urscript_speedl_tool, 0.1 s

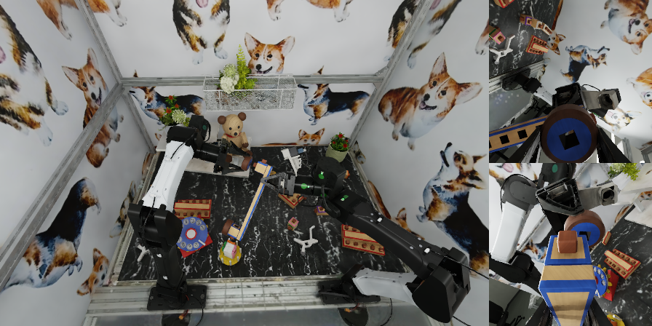R 64 529 388, -97 8 22, 21 73 65, 31. L -4 515 451, 95 30 -9, 31 -86 41, 51. Camera 884, 0 76 65, 100 0 0

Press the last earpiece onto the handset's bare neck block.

speedl(in_tool([0.006, -0.008, -0.001, 0.00, 0.00, 0.00]), a=5) # right
rq_move(255) # right
speedl(in_tool([-0.004, -0.007, -0.004, 0.00, 0.00, 0.00]), a=5) # left
rq_move(230) # left
